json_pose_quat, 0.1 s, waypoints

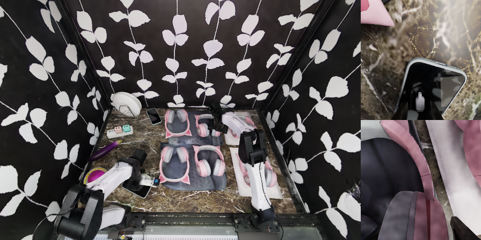R 512 -197 51, 30 -16 -94, -33 -94 6, 70. L 167 260 32, 0 1 -100, -99 13 0, 30. Camera -109 58 897, 64 -1 -77, 0 -100 2
{"right": {"position": [0.512, -0.197, 0.051], "rotation": [0.057, 0.972, -0.160, 0.162], "gripper": 0.070}, "left": {"position": [0.167, 0.260, 0.032], "rotation": [0.004, -0.661, 0.751, 0.001], "gripper": 0.030}}

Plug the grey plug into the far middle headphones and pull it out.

{"right": {"position": [0.511, -0.197, 0.048], "rotation": [0.057, 0.973, -0.158, 0.158]}, "left": {"position": [0.167, 0.259, 0.024], "rotation": [0.003, -0.661, 0.750, 0.000]}}
